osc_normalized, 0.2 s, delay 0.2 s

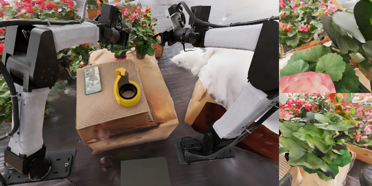R 496 -189 456, 74 56 -37, 60 -80 0, 91. L 565 14 396, 76 -27 -58, -34 -94 0, 77. Camera -77 -1 790, 57 -11 -82, -11 -99 5

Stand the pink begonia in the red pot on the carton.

[0.000, 0.000, 0.000, 0.000, 0.000, 0.000, -0.99, -0.088, 0.028, 0.077, -0.006, -0.004, 0.000, -1.00]
